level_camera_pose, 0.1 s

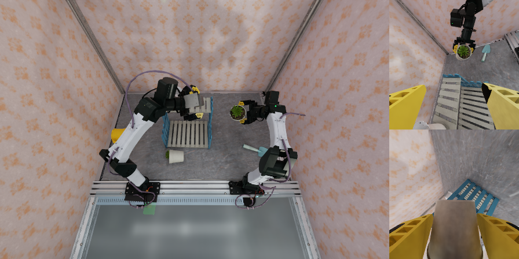R 259 736 535, -61 63 48, 9 66 -75, 75. L 16 564 458, 81 45 38, 15 47 -87, 92. Camera 985, 0 87 50, 100 1 0
R565684384439563548509566425075 L504641365581545538515547413092

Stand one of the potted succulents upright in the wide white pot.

R556673379429549551493567426064 L513645364589539524502549413093
